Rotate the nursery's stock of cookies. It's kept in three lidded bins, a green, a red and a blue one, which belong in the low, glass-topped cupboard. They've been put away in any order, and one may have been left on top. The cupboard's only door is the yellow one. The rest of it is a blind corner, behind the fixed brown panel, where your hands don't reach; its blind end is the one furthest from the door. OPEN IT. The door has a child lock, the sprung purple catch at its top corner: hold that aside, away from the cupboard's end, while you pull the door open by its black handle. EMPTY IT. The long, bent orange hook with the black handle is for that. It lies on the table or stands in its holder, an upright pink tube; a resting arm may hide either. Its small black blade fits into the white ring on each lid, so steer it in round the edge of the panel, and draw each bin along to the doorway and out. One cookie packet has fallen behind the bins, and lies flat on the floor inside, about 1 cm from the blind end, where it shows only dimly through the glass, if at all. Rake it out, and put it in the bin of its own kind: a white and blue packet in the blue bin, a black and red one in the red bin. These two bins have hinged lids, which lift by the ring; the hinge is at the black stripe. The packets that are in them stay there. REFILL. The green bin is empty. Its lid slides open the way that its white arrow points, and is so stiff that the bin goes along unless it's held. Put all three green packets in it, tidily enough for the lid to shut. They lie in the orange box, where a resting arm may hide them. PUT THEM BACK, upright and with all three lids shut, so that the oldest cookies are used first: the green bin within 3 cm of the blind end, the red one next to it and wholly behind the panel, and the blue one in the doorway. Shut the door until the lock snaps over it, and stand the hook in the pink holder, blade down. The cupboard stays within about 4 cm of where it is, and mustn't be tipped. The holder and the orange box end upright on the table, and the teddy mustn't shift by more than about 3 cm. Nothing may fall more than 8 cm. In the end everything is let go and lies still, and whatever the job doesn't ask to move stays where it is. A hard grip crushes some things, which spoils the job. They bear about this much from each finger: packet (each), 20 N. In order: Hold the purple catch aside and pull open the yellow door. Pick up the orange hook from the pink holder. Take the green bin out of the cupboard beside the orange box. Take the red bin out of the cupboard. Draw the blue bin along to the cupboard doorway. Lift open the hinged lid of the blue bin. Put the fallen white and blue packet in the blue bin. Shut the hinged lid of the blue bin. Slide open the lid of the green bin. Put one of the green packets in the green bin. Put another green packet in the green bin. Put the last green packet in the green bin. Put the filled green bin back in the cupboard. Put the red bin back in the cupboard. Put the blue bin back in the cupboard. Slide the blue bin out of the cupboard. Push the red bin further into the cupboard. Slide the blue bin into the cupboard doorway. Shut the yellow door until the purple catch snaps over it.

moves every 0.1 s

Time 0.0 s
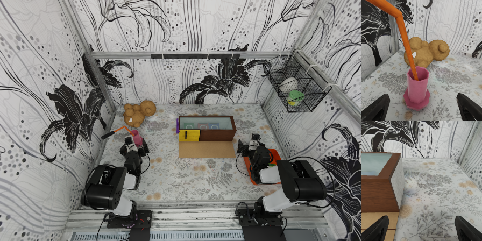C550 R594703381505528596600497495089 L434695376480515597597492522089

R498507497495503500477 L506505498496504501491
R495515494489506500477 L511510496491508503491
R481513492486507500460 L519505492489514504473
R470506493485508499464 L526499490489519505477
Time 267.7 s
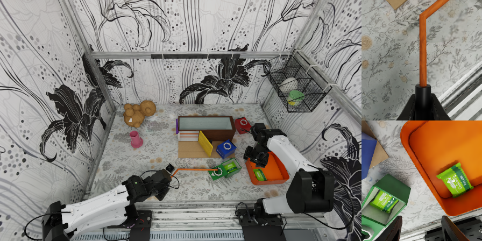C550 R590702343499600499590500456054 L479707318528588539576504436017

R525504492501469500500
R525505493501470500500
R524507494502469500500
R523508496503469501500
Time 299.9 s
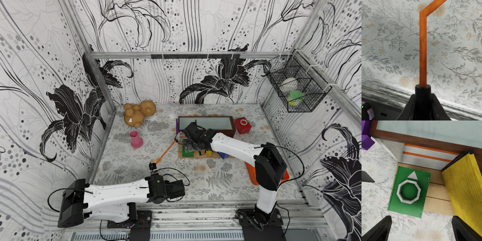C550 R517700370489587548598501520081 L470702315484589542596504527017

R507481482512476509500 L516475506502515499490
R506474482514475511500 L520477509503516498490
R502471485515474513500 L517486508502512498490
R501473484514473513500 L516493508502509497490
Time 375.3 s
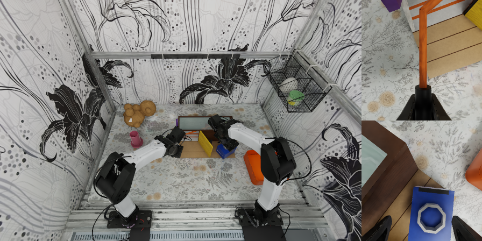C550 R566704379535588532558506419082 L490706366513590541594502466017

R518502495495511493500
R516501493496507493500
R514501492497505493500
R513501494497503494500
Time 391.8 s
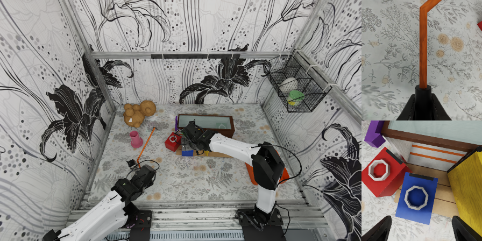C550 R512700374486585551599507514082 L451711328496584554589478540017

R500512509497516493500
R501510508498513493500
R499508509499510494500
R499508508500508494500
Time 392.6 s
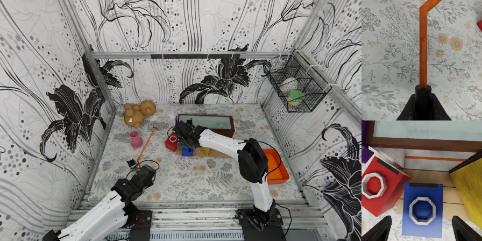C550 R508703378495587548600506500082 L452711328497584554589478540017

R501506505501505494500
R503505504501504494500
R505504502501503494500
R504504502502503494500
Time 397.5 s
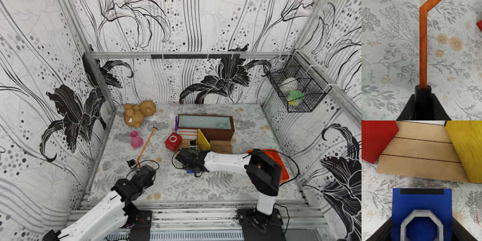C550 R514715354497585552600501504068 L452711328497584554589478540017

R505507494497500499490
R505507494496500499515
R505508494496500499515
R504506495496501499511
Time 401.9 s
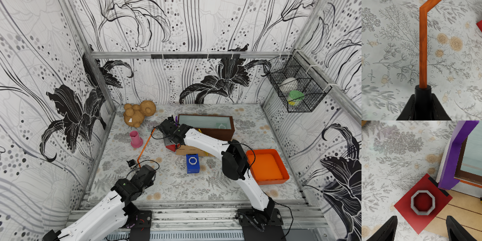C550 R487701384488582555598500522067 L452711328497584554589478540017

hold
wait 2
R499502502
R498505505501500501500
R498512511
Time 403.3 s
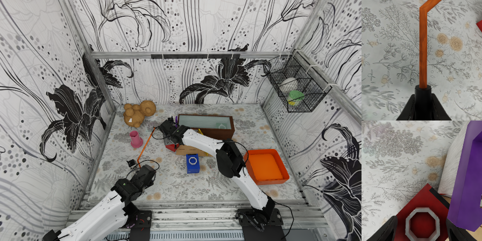C550 R485710390488582556598500521059 L452711328497584554589478540017

R501499500500500500468
R501499500500500500483
R501500500500500500493
R501500500500500500493
R501500500500500500493
R499498499501496501490
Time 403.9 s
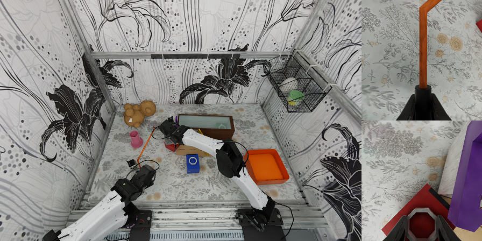C550 R485709390487582556598500522041 L452711328497584554589478540017

R497496498502492502490
R501495491502486502504
R504493486502481502500
R514494483501477500490
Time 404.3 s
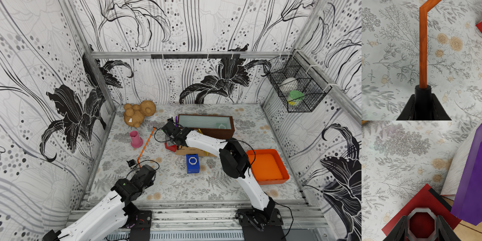C550 R486709388478580556594502534041 L452711328497584554589478540017

R521495482500474498490
R528496484500474497504
R529497487500475497500
R528497489500479497490
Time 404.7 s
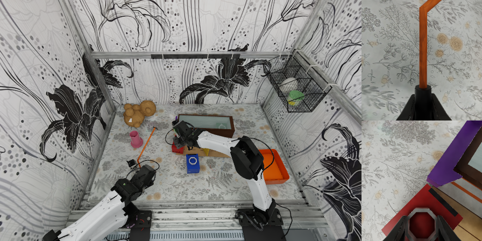C550 R495709385467581549585502553041 L452711328497584554589478540017

R526499490500482497490
R522500491500487497504
R519500491499491497500
R513500492499495497490
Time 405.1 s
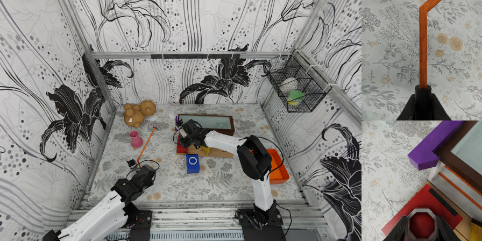C550 R500709385462581545578502562041 L452711328497584554589478540017

R510500492499496496490
R508500491499497496518
R508500491499498497518
R507500492499499497512
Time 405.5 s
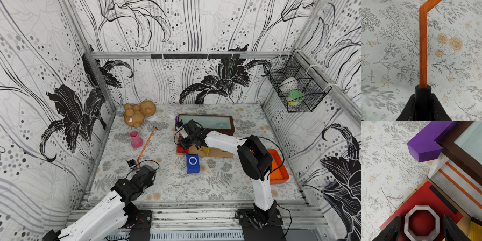C550 R501710384463582544577501564058 L452711328497584554589478540017

R505496495
R504494496
R503494497
R504490496499501500500
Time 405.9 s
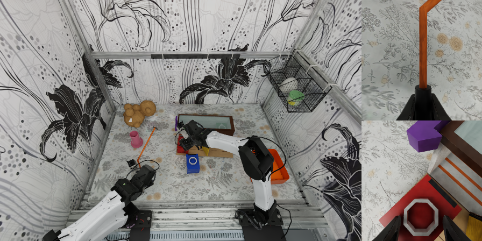C550 R503710382464583543577500564058 L452711328497584554589478540017

R505486496499502499500
R507479493498507500500
R508471491499512500500
R507473488499519502506
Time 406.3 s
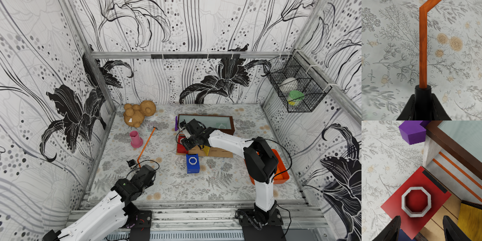C550 R507705380469585543581499559059 L452711328497584554589478540017

R505478485499525502506
R502486480498527502508 L503501498500502500490
R503494477497528501505 L506503496500505500490
R506495477497529501507 L514505491499511501490
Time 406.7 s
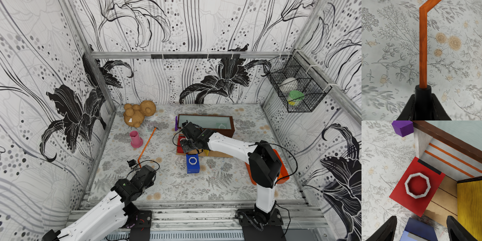C550 R509702373480586547592499540069 L453711328499584555590477537017

R508493478498530501505 L520508487498516503490
R507490479499529501507 L525509484495519505490
R505488480499529502500 L526508484494520508490
R503491479501525504506 L528504487493518510490
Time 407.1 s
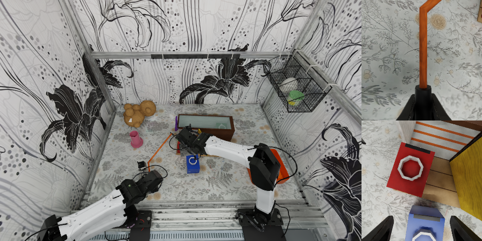C550 R511701366493587548599499516077 L462713323506586550597483517017

R503496477501521504500 L531497491494516509490
R503499483502515503500 L523495496496510506490
R506505484501510501505 L511497498498505503490
R508509485501506500505 L502500498
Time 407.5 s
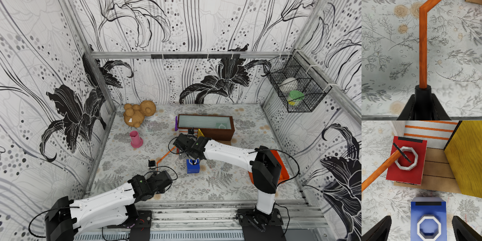C550 R512701360497587549600501504083 L468712322505589545599491507017

R509511485501503499500 L500500498
R505508487 L500500498
R500504491 L500500498
R498502493502501502500 L500500498
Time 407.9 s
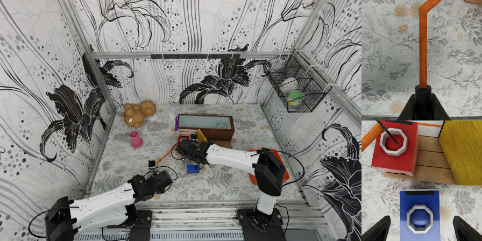C550 R515704355499588548600499504084 L468712322505589545599491507017

R498503494
R499503494
R499504493502501501500
R498503494
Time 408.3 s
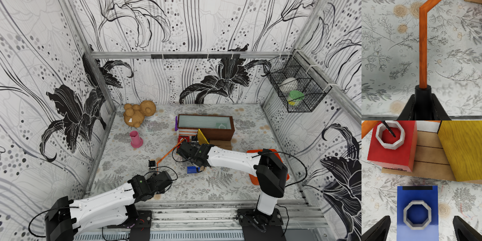C550 R516705353499588548600499504084 L468712322505589545599491506017

R497502496
R497500499
R497499500
R496499500
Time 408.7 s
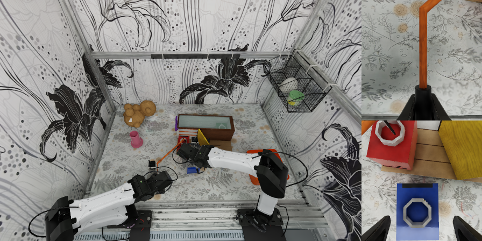C550 R516706352498588548600500504084 L468712322505589545599491506017

R497499500
R497499500
hold
hold
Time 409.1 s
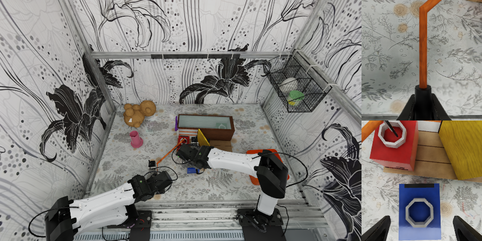C550 R516705352498587550600500503084 L468712322505589545599491506017

hold
hold
R503501499499499499500 L499501501500499501490
R507500499 L499501503499498502490
R518498497 L499501503
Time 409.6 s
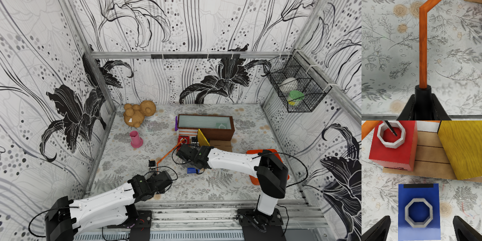C550 R516706352499587550600500503084 L469711322505589545599491506017

R528495495499498499500 L499501502
R536491493 L498503501499499502490
R540489495 L497504501499499503490
R541491494 L497506501498499504490
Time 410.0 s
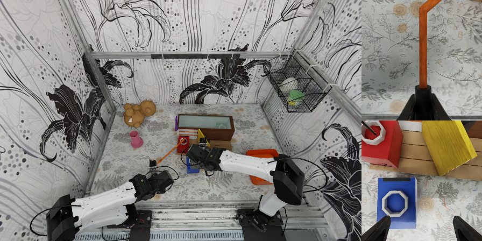C550 R526703350499586550600500503084 L469712322504590544599492506017

R541494493498497499500 L498506501498499505490
R540495493497497499500 L499503501499499503490
R540494493498498499500 L497503500499499503490
R527497494497498499500 L497503500
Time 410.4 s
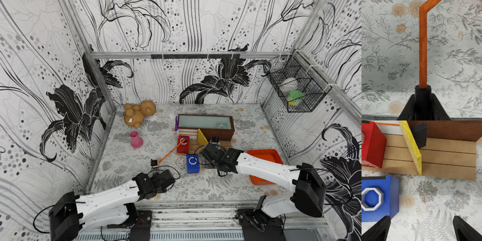C550 R541698348498585552600501502084 L470712323502590543600494507017

R514501495497498499500 L497503501499499503490
R504506496496497498500 L501500503499498503490
R503508497496498498500 L503499505498498503490
R503507497496498498500 L505498506498498504490
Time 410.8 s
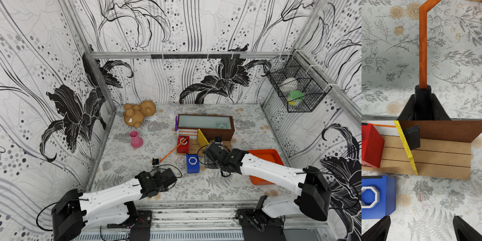C550 R542698348498585552600501502084 L472712324501590543600496507017

R502507497496498499500 L507498507498498504490
R502507497496498499500 L507499507498498504490
R502505498497499499500 L507499508498498504490
R501503499 L508498510498497503490
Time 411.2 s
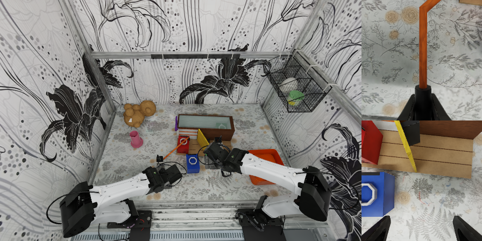C550 R543699347497587550600501504084 L475711327497591541600500508017

L508497511498497502490
L508498512498497502490
L507499512499497502490
L507500513499497503490
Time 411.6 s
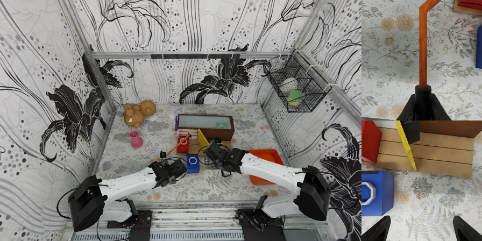C550 R543699347498587549600500504084 L479709331495592540599501511017

L507500513499496503490
L507499515499496502490
L506500515499496502490
L506500515499496502490
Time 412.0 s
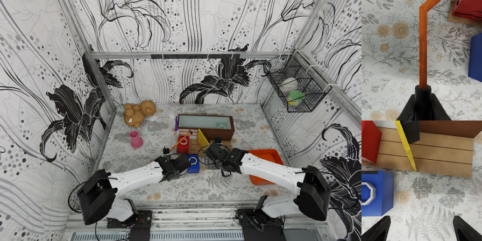C550 R543699347498587549600500504084 L483708336493592539599502514017

L506501514499496502490
L506502514499496502490
L505502514499496502490
L505503514499496502490
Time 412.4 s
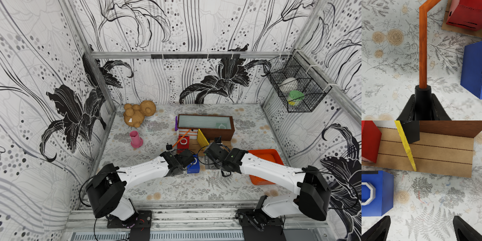C550 R543700347498587549600500504084 L486708341491592539599502517017

L505503515499496502490
L505503515499496502490
L505503515499496501490
L504504514499496501490
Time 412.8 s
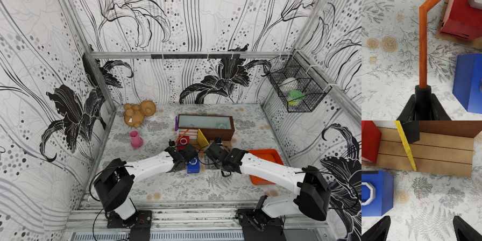C550 R543700347498587549600500504084 L490708346490592539598502520017

L503504514499496501490
L502504513499496501490
L501504513499497501490
L500504509499497501490
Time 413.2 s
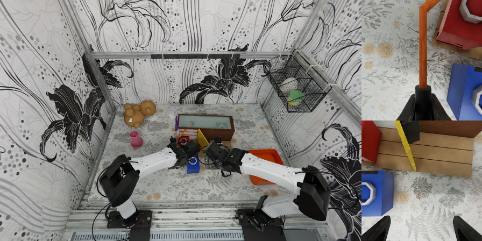C550 R543700347498587549600500504084 L491708350489592538597502523017

L499504507
L498505503
L497505502
L496505501
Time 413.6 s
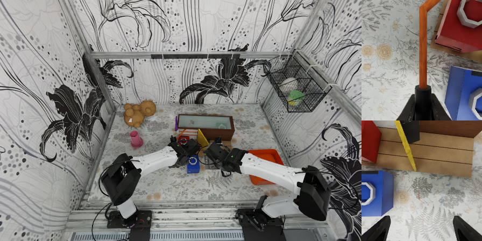C550 R543700347498587549600500504084 L492707351489592539597501523017

L496505501
L496505500
L495505499
L494504496
L493503493
L493503493
L492503490499500502490
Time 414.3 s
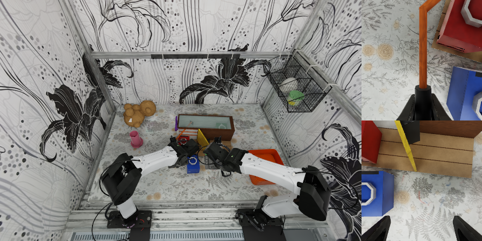C550 R543699347498587549600500504084 L491708351488592538597503524017

L491501489
L491500488500501501490
L491499490
L494498493
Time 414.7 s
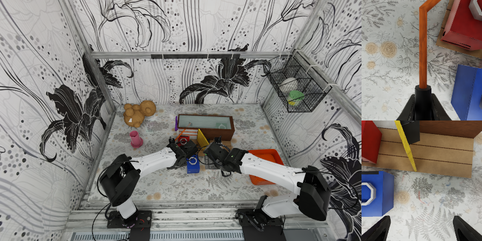C550 R543699347498587549600500504084 L489709350488592537597503524017

L496499495
L496500495
L496500494
L497499496
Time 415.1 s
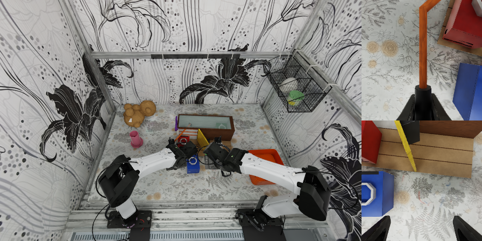C550 R543699347498587549600500504084 L489709349488592537597504523017

L498498498
hold
hold
hold
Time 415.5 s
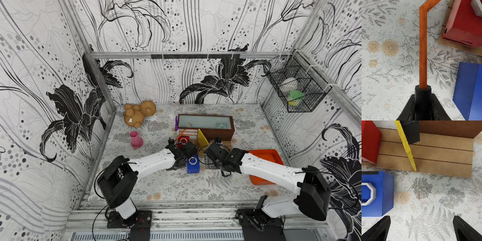C550 R543699347498587549600500504084 L489709348488592537597503523017

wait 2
L497500497
L495499494500501500490
L489498485501502499490
L484497478501503499490
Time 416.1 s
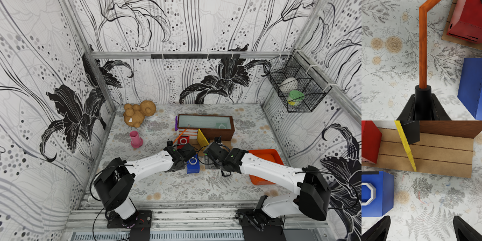C550 R543699347498587549600500504084 L486709345488592537598503522017

L481496473502504498490
L481496473502504498490
L480499474502504497490
L480501476502504497490
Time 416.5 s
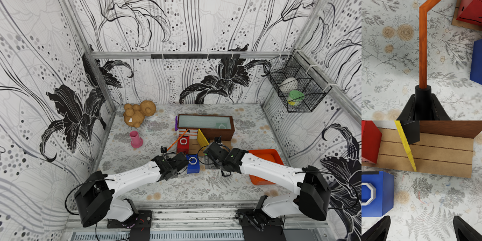C550 R543699347498587549600500504084 L479707335494591540599500516017

L480503478503504497490
L483503480503504496490
L489503488502503497490
L491504491502502498490
